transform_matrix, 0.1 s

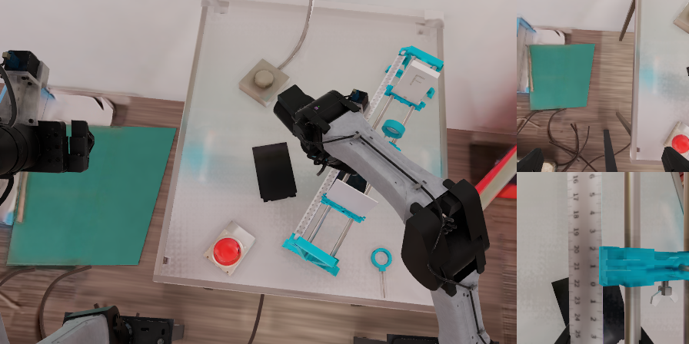R 372 -119 84, 20 -46 -86, -43 -83 35, 41. L 278 354 316, 47 -1 -88, 1 -100 1, 93. Camera 48 52 900, 32 1 -95, 6 -100 1
right matrix: 0.881 -0.429 0.196 0.372 -0.302 -0.833 -0.464 -0.119 0.363 0.350 -0.864 0.084; gripper: 0.041
left matrix: 0.882 0.012 0.471 0.278 0.017 -1.000 -0.007 0.354 0.471 0.014 -0.882 0.316; gripper: 0.093

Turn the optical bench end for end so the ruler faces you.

right matrix: 0.895 -0.409 0.179 0.368 -0.288 -0.835 -0.469 -0.122 0.341 0.368 -0.865 0.088; gripper: 0.000
left matrix: 0.881 0.010 0.472 0.278 0.015 -1.000 -0.007 0.354 0.472 0.013 -0.881 0.316; gripper: 0.095
